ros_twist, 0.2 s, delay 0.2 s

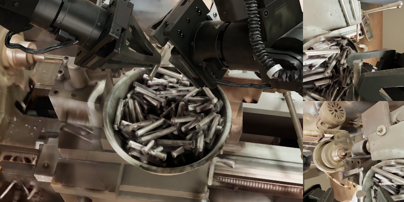R 298 -51 295, 57 57 -59, -22 -59 -78, 55. L 271 -30 296, -3 -80 -60, -20 -58 79, 7. Camera -65 -38 683, 56 1 -83, 0 -100 -2

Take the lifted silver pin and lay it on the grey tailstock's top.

right_twist: {linear: {x: -0.004, y: 0.001, z: -0.013}, angular: {x: 0.00, y: 0.00, z: -0.02}}
right_gripper: {position: 0.000}
left_twist: {linear: {x: 0.000, y: 0.000, z: -0.015}, angular: {x: 0.02, y: 0.01, z: 0.00}}
left_gripper: {position: 0.000}
